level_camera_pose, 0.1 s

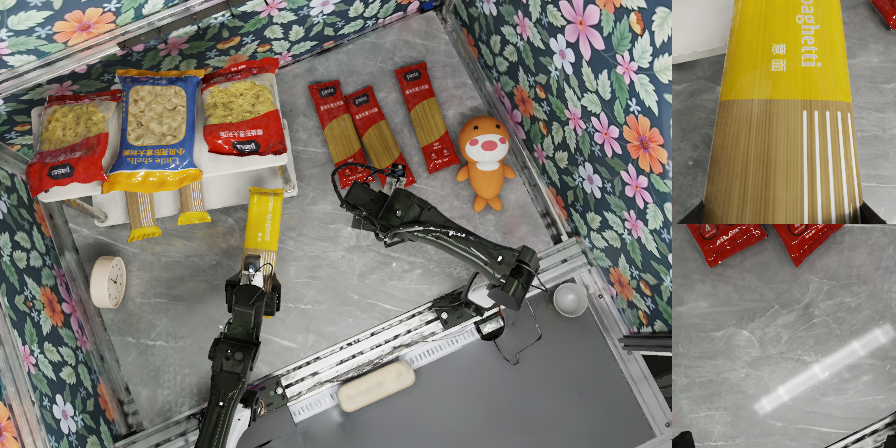R 104 1305 258, 0 98 17, 98 4 -21, 94. L -179 1356 138, 2 71 71, 100 4 -7, 73. Camera 1524, 0 98 19, 100 0 0
R526826314500598517598504479094 L455839285502571571600504493073

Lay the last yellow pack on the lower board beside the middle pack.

R533826319500597524600500498095 L448843300487567573599506512052
